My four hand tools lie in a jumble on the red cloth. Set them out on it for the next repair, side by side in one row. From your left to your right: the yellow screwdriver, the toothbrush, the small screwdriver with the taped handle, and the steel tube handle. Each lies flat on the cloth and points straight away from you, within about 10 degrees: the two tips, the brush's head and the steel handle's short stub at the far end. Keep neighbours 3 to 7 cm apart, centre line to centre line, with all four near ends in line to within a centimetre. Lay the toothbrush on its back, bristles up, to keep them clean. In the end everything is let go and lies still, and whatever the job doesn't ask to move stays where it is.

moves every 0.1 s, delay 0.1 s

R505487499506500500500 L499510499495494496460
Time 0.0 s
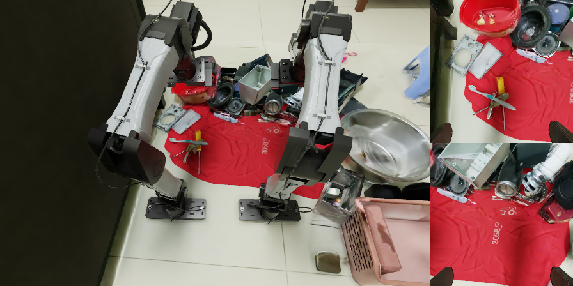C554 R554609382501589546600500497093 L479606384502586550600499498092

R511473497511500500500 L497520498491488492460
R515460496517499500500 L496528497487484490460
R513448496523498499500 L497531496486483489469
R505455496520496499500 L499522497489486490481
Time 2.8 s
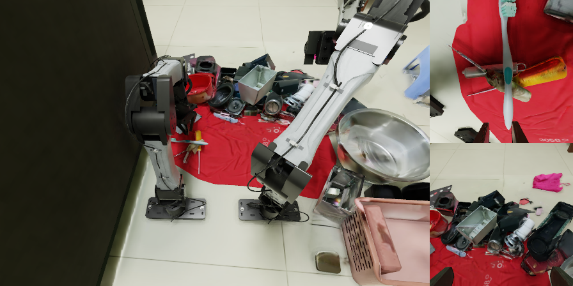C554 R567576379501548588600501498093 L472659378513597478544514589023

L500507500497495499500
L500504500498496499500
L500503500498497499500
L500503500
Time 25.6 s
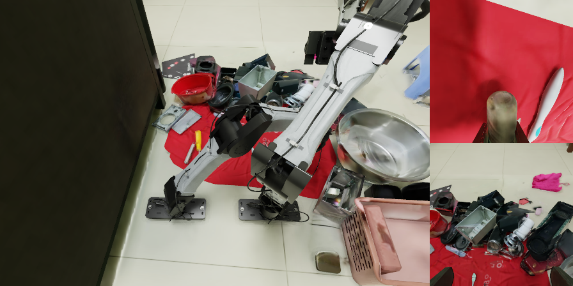C554 R567576379502548588600501497093 L550677355471595508405472488023

L490514497499504506490
L490513497499503506490
L490513497499503506490
L491511497500503505490
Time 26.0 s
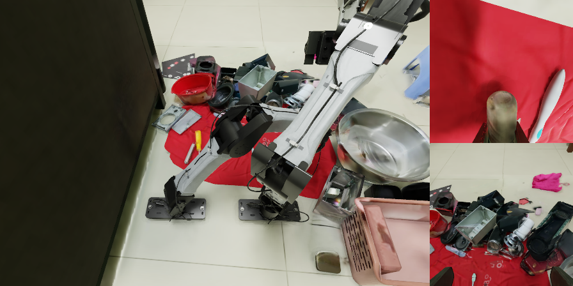C554 R567576379502548588600501497093 L550678355470595507405471490023

L494507499500502504490
L497503500
hold
hold
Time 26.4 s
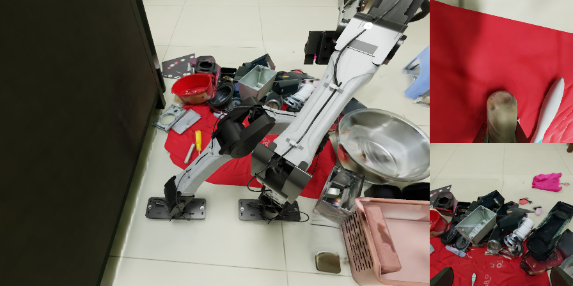C554 R567576379502548588600501497093 L548681354467594507406467492023

hold
L499499500500500500514
L500500500500500500510
L500500500500500500508
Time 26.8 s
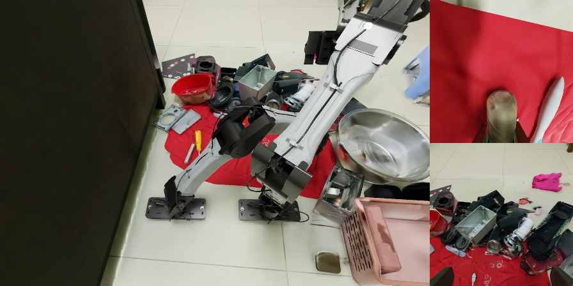C554 R567576379502548588600501497093 L547681354465593508407465492033

L502501500
L502501500
hold
L502492500501500497500
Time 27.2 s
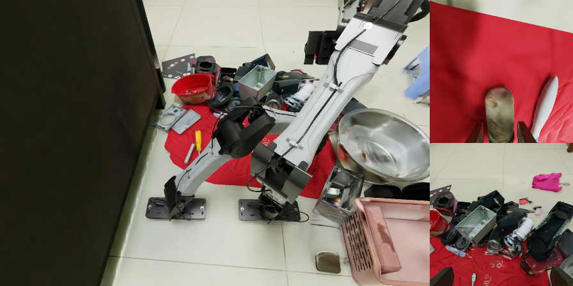C554 R567576379502548588600501497093 L547681354465593508406466492033

L503484501501500496500
L503470501502500494500
L504457501503501492500
L505448502503501492500
L505445502502501494500
L508458503506488492500
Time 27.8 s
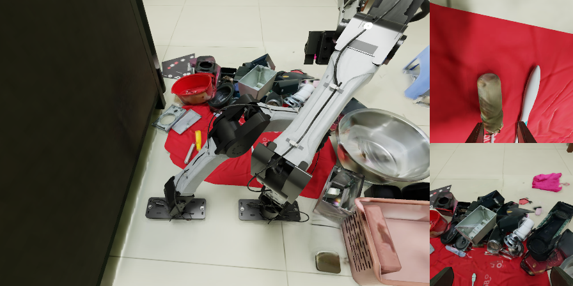C554 R567576379502548588600501497093 L547673354467594508406467492033

L508472503510475491500
L505479502515458490500
L505480502518447490500
L505480501520440489500
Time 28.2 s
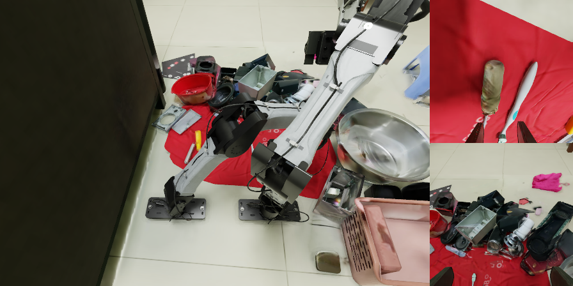C554 R567576379502548588600501497093 L547669354468594509411473463033

L505480502521436489500
L505481502522434488500
L505481502522433488500
L505481502521438489500
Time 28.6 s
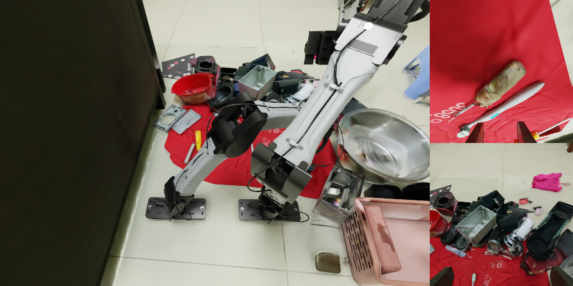C554 R567576379502548588600501497093 L548669354468594509448490415033

L505481502519444489500
L490481505515454489500
L476481508512462488500
L475481506508474491500
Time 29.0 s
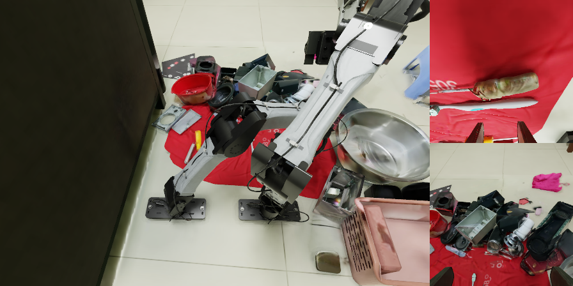C554 R567576379502548588600501497093 L546669354469595509487505401033

L470481510506476491500
L466486510505477491500
L468487508504480493500
L468486508504479492500
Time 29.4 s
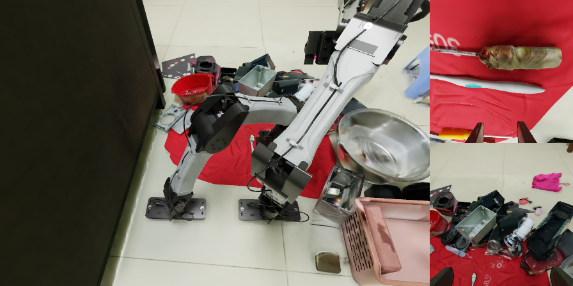C554 R567576379502548588600501497093 L533667357473596508512512401033

L466487508504479491500
L468488507503481492500
L468487508503480492500
L466489508503479491500
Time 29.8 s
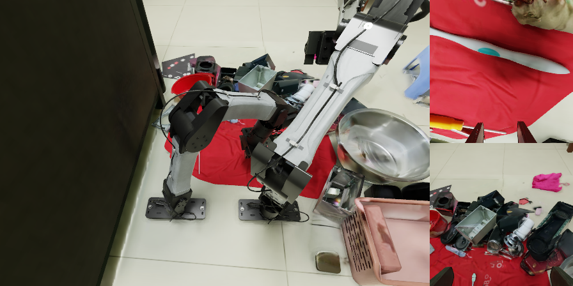C554 R567576379502548588600501497093 L523666360478597507529514405033

L469490506502481493500
L468490507503481492500
L467491508503480492500
L469491506502482493500
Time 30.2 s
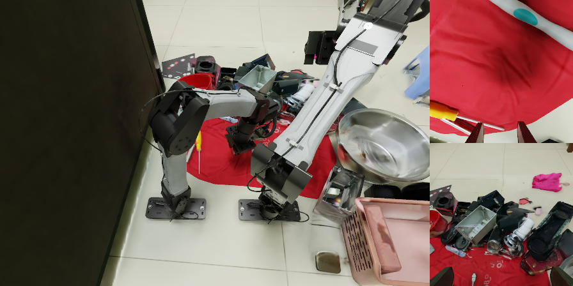C554 R567576379502548588600501497093 L511665362482598505547513413033

L469491507502481493500
L466492507502480492500
L470493506502482493500
L470492506502482493500
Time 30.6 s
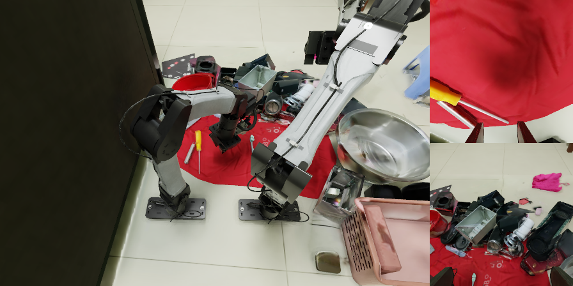C554 R567576379502548588600501497093 L499664365485599503563512424033

L467493507502481493500
L470493506502483493500
L470493506502483493500
L468494506501482493500
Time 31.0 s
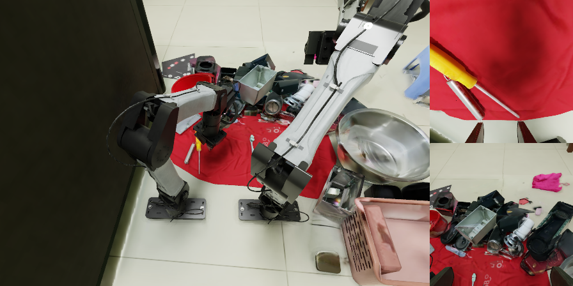C554 R567576379502548588600501497093 L488664367490599502577509437033

L472494506501485494500
L475496505502486494500
L478497504502487494500
L478498504501487494500
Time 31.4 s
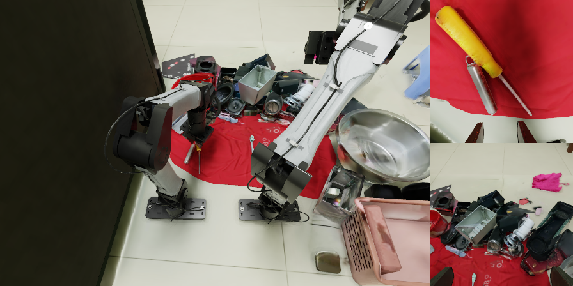C554 R567576379502548588600501497093 L479664369493600500587507451033

L485497503501491495500
L492501502502492495500
L496504501502493496500
L497506499501492496500
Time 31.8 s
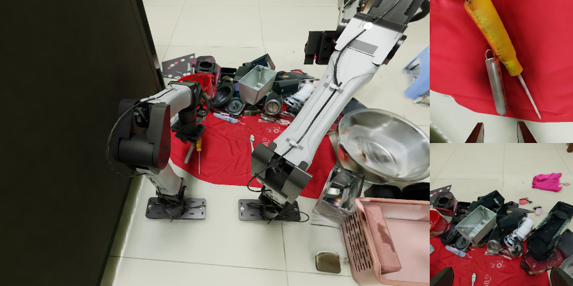C554 R567576379502548588600501497093 L473666370496600500592504461033

L497505499500492496500
L497505499500491497500
L498505500500491497500
L498506500500491497500
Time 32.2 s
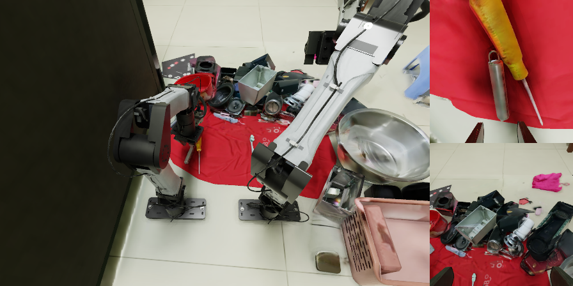C554 R567576379502548588600501497093 L472669370498600501594502465033

L498505499499491497500
L498502499499493498500
L499500499500495498500
L500499499500495498500
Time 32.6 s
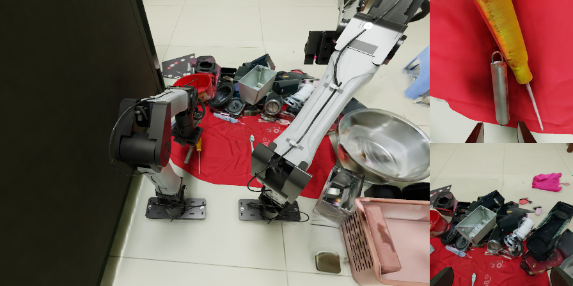C554 R567576379502548588600501497093 L472670370499600500595501469033

L500499499500496498500
L500498500500496498500
L500498500500496498500
L500498500500497499500
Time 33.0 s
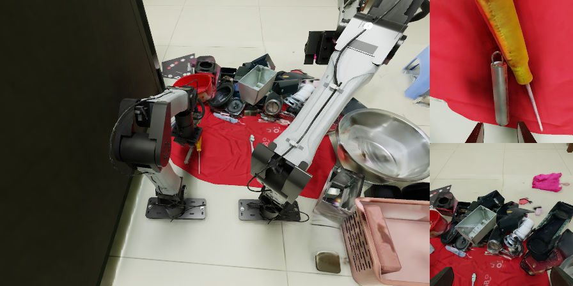C554 R567576379502548588600501497093 L472670370499600500595501470033

hold
hold
hold
hold
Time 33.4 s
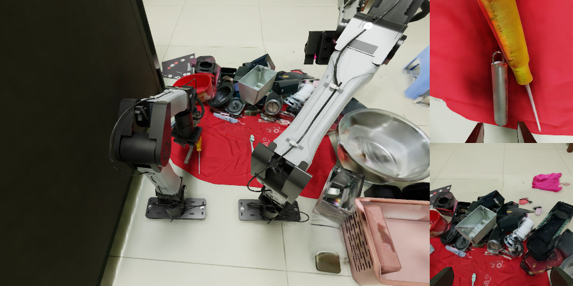C554 R567576379502548588600501497093 L472670370500600500596500472033

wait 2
L500508502501499500500
L500518503
L500527500
L499532495
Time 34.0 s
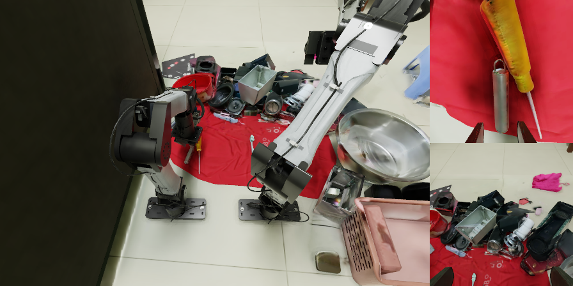C554 R567576379502548588600501497093 L472674372501600503596500473033

L499527494497499500500
L499521494
L499515495
L500512496
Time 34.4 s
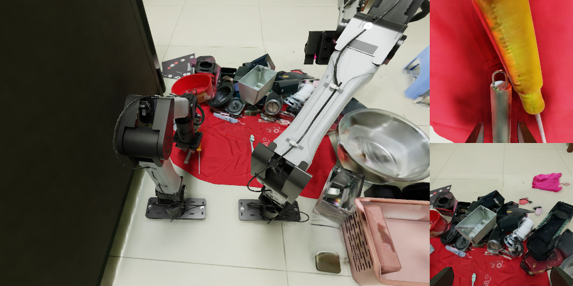C554 R567576379502548588600501497093 L472680371501600502596500474033

L500510496
L500508496
L500507496
L500507496
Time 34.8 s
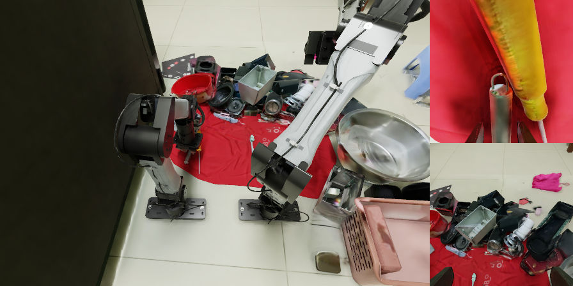C554 R567576379502548588600501497093 L472681371501600502597500474033

L500507496
L500506496
L500503498499500500467
L500501500500500500467
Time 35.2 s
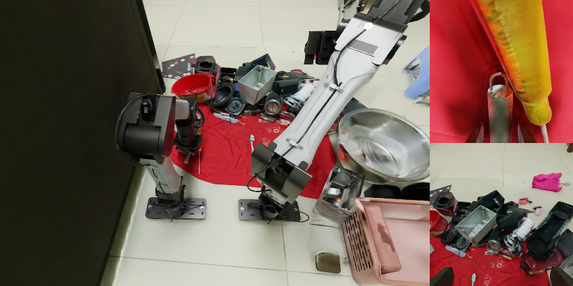C554 R567576379502548588600501497093 L472683370501600500597500474017

L500500500500500500483
L500500500500500500483
L500500500500500500483
L500490501504500500490
L500480502507500499490
L500465503513500498490
L500454504517500498490
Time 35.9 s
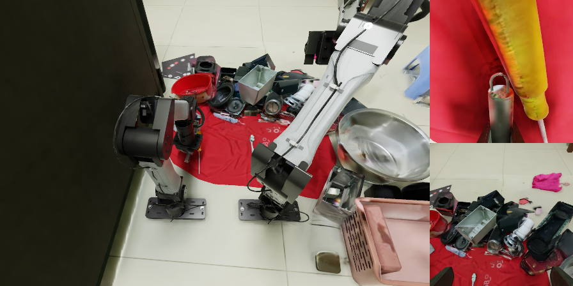C554 R567576379502548588600501497093 L472680371501600505597500474018

L500466503513500499490
L500482502507500499490
L500493501
L500495500
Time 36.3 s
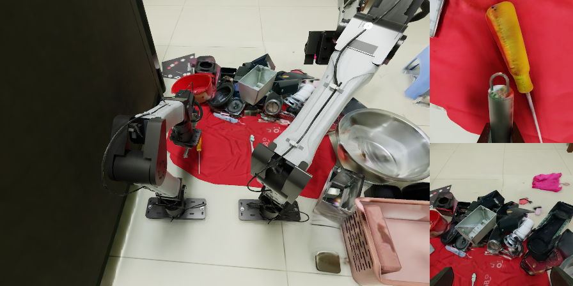C554 R567576379502548588600501497093 L472671371503599516597501474018

L500495500
L500495500
L500495501
L500495502
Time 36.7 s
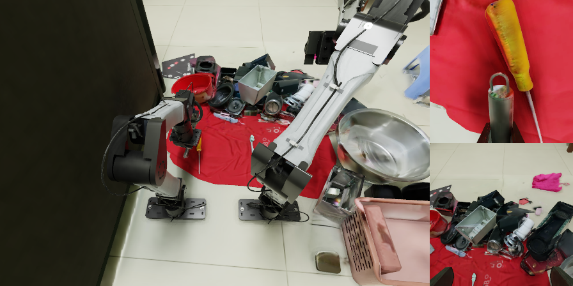C554 R567576379502548588600501497093 L472671371503599516597501474018

L500496502
L500497503
L500497503
L500498503
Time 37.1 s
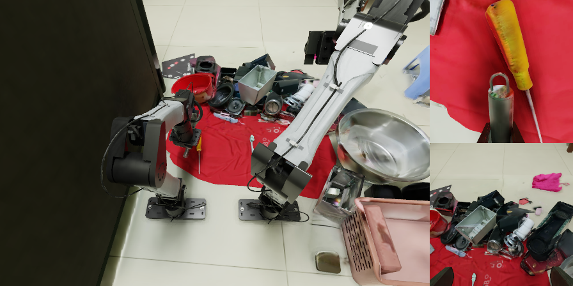C554 R567576379502548588600501497093 L472670371503599516597501474018

L500498503
L500498503
L500498503
L500498502
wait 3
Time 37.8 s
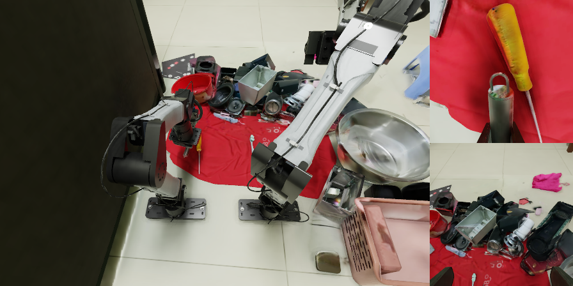C554 R567576379502548588600501497093 L472670371503599517597502475018

hold
L500497500
L500493500
L500494500501514503490
L500496501502527505490
L500499500502544508490
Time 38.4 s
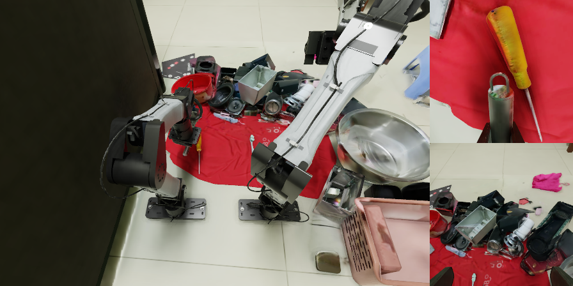C554 R567576379502548588600501497093 L472668371503598517595502470018

L500500500502555510490
L500500500502562512490
L500500500502566512490
L500500500502568513490
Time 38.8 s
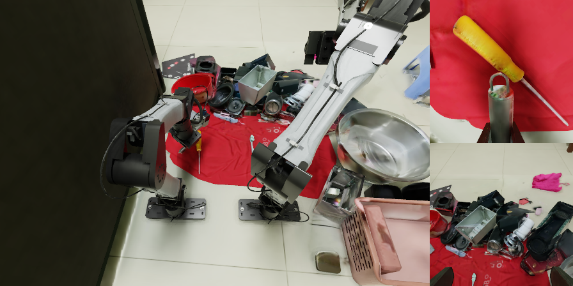C554 R567576379502548588600501497093 L472668372503599517563511423018

L500500500502569513490
L500500499502563512490
L500500500502558511490
L515500497500547509490
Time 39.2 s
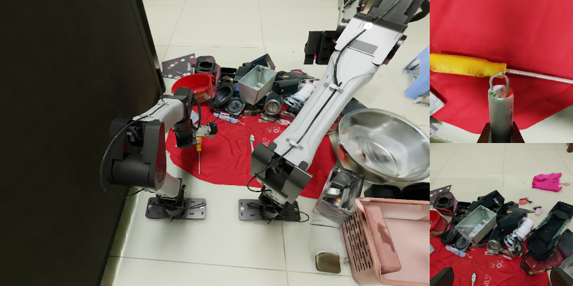C554 R567576379502548588600501497093 L472668371503599517506517402018

L530500494499538508490
L530501494499526506490
L530503493497521506490
L532504491496520507490
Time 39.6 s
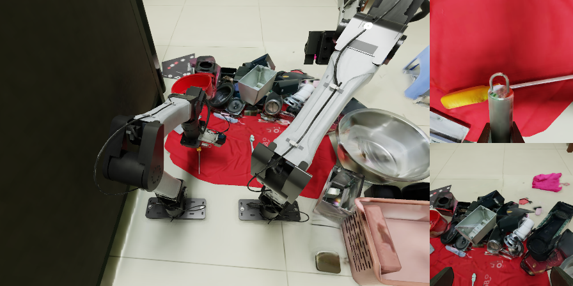C554 R567576379502548588600501497093 L482667370503599517473517405018

L530504493497517507490
L531504492497517506490
L533504492497517507490
L530504493498516506490
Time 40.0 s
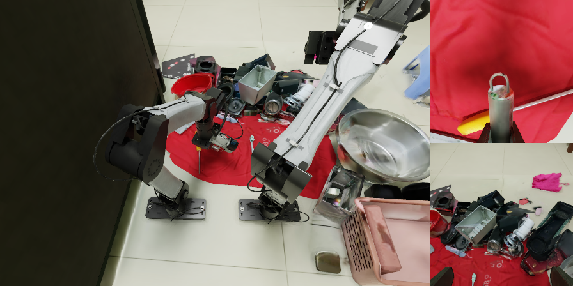C554 R567576379502548588600501497093 L494667368502599513452513413018

L531505493498516506490
L533504492497517506490
L530505492497515506490
L531505492497516506490
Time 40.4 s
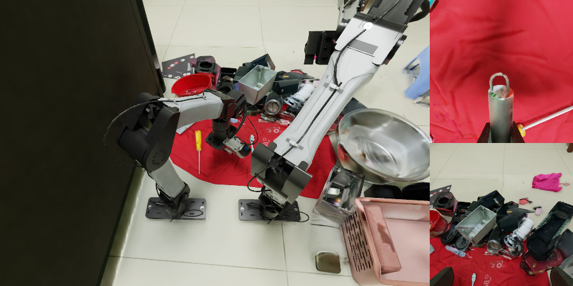C554 R567576379502548588600501497093 L506667366501599511438509422018

L534505491497519506490
L530505492498517505490
L531506491498518505490
L533505491497520506490
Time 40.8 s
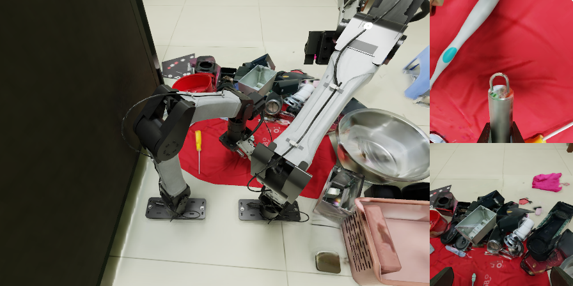C554 R567576379502548588600501497093 L517667364499600508426505433018

L530506492497519506490
L531506491497520505490
L534506490497521505490
L532507490497519504490
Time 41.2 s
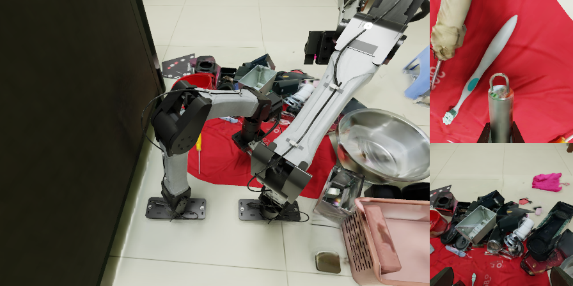C554 R567576379502548588600501497093 L529666363498600506414501449018

L532508489496520505490
L534508488495521505490
L533508489496520504490
L534509487495521504490
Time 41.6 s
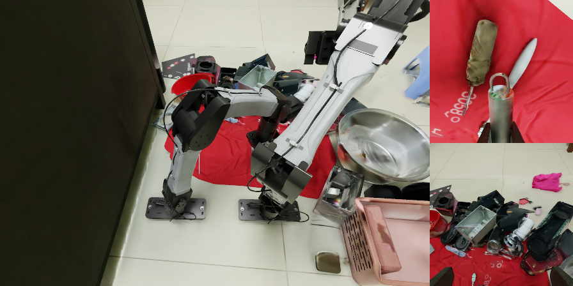C554 R567576379502548588600501497093 L541666361496600505406498465018

L535509486494522504490
L532510487495520503490
L532515486494521503490
L531518486494521504490
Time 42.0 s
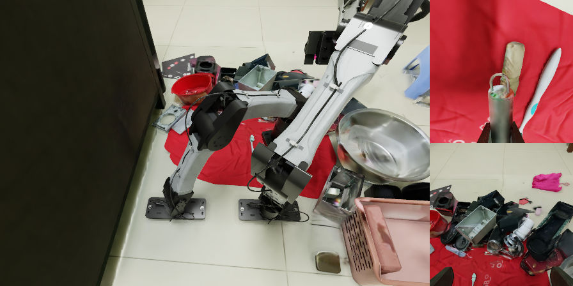C554 R567576379502548588600501497093 L551666360495600503402495481018

L530520487494520504490
L518525487495516504490
L508527489496511503490
L503527492497508502490
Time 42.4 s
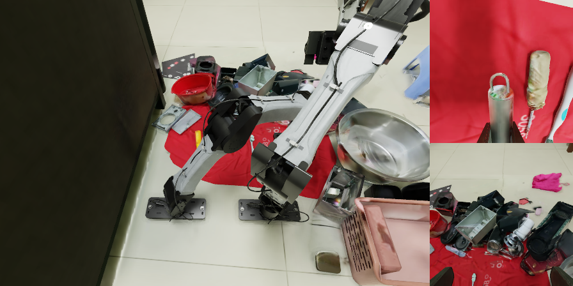C554 R567576379502548588600501497093 L559671358493600500400493497018

L501526492497507503490
L496528489496506505490
L495529488496505506490
L494529488496505506490
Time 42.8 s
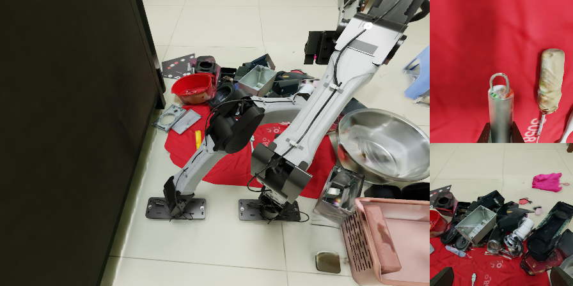C554 R567576379502548588600501497093 L562673359495600501400495500018

L494529488496505505490
L494529488496505505490
L493527488496505506490
L492524488496504506490
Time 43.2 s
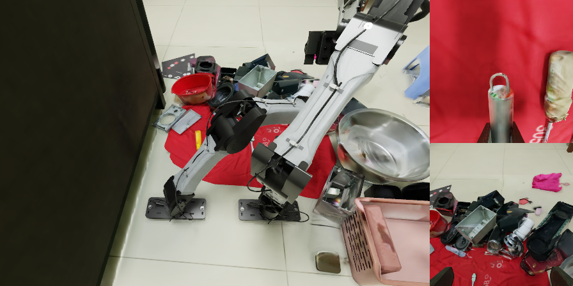C554 R567576379502548588600501497093 L562676359495600501400495501018

L492521488497504506490
L493520488497503505490
L493519488497503505490
L492519488497503505490
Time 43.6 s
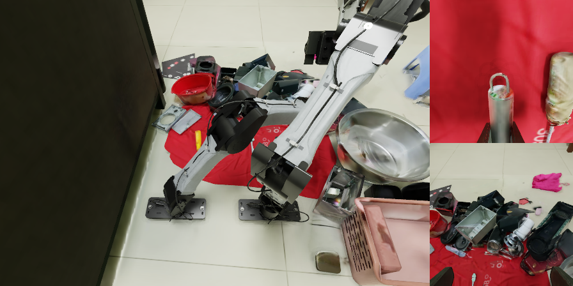C554 R567576379502548588600501497093 L562677358494600500400494502018

L494515490497503504490
L497510494498502503490
L499504498
hold
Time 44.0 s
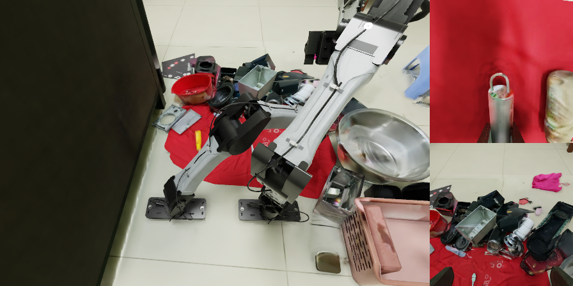C554 R567576379502548588600501497093 L560681356490599498401490505018

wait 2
L500498499
L500497498
L501497498
L501497499
L501497500
